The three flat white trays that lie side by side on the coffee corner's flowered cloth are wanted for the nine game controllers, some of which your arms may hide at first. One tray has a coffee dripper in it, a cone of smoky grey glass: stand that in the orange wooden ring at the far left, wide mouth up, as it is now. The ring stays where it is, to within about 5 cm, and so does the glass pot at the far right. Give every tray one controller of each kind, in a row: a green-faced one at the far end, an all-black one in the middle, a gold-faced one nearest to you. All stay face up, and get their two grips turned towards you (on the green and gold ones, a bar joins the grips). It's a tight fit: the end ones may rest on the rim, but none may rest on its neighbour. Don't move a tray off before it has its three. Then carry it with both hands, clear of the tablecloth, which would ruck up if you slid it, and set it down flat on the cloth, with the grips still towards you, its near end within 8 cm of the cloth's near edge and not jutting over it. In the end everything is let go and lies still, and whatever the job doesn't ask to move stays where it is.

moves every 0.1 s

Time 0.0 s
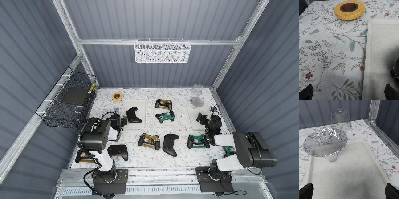C550 R607689377520536591597504477096 L440706379480549585598508519096

R500498497495501502500 L500501494494500500500
R499497495491501505500 L500503487488500500500
R498490500491504512493 L505488486484498501500
R497482508495507519493 L510471489483497501500
R495488510495509523491 L517464497483495501500
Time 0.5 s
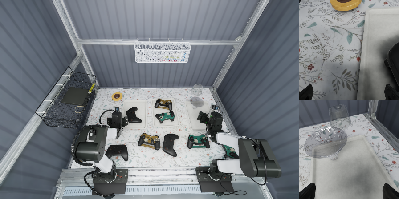C550 R607686378519545587596512473088 L443701377480560578598511516096

R495495508494510526494 L517469497481492501500
R494499507493511527492 L516486492477490501500
R494497508493511527494 L513494487476489502500
R493497509493512527492 L512499487475488503500
R493500509492513526494 L513503487475487503500
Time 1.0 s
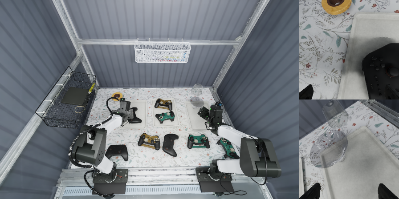C550 R606685381515556581584536459075 L454692380477575562597514519096

R494502507492514526492 L513502487475487504500
R493502507491514526494 L512500486476487505500
R493501507491515526491 L512498485476487505500
R493500508491515525494 L512497484476487506500
R493501507491516524492 L512497483476487506500
